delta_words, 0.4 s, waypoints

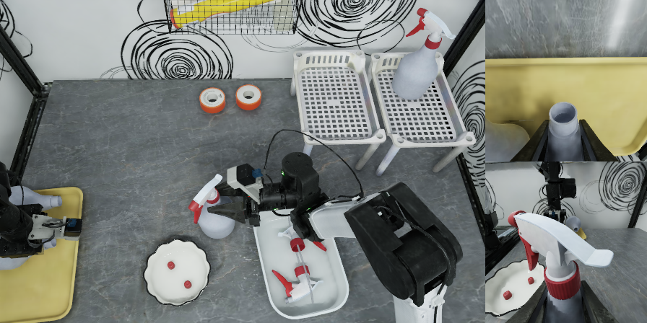R -55 716 318, -99 9 -6, -6 5 100, 37. L -428 791 252, -2 100 0, 10 0 -99, 34. Camera 845, 0 87 50, 100 0 0

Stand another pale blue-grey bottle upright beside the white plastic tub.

R right 60 up 122 away 90 cw 19 tipright 1 close 5 L right 1 up 60 near 2 tipnear 1 close 7
